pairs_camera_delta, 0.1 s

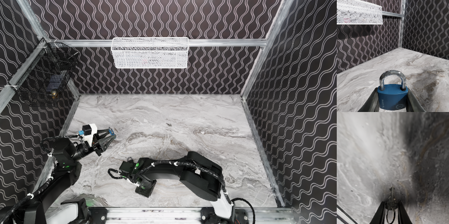R -94 365 836, 1 63 78, 36 -73 58, 18. L -253 98 776, 79 -47 39, 61 60 -51, 37. Camera 892, 0 -63 -78

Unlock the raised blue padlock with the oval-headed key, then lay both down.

R: position x=+4 y=-6 z=-7 rotation rx=+0.0 ry=+0.6 rz=-0.5 grip=-18 | L: position x=+0 y=+0 z=+0 grip=-37
